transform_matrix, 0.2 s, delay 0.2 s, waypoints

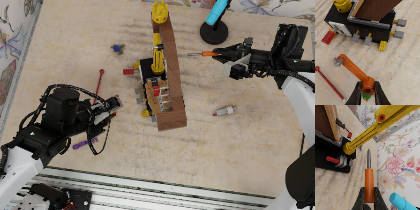R 485 -129 185, 20 94 -28, 63 9 77, 14. L 284 169 109, 46 -48 -75, -81 -58 -13, 19. Camera 159 1 764, 25 4 -97, 13 -99 -1
right matrix: -0.749 0.633 0.198 0.485 0.329 0.095 0.940 -0.129 0.576 0.769 -0.279 0.185; gripper: 0.014
left matrix: 0.371 -0.808 0.458 0.284 -0.664 -0.576 -0.477 0.169 0.649 -0.127 -0.750 0.109; gripper: 0.019

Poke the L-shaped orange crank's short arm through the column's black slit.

right matrix: -0.883 0.437 0.172 0.476 0.244 0.114 0.963 -0.093 0.401 0.892 -0.207 0.233; gripper: 0.000
left matrix: -0.043 -0.860 0.509 0.329 -0.589 -0.389 -0.708 0.134 0.807 -0.330 -0.489 0.149; gripper: 0.000
